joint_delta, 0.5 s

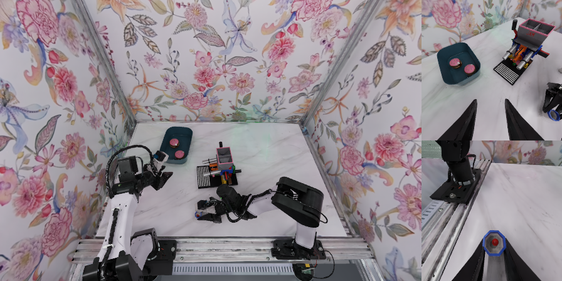R joints 60 109 40 34 -32 -21, 129 110 40, -13 86 -50, 99 14 -1, 28. L joints 14 55 40 -33 41 37, 271 256 186, 64 -52 -57, -63 -78 0, 47. Camera -124 71 882, 63 -1 -77, 0 -100 1

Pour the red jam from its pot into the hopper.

R488474523453500478472
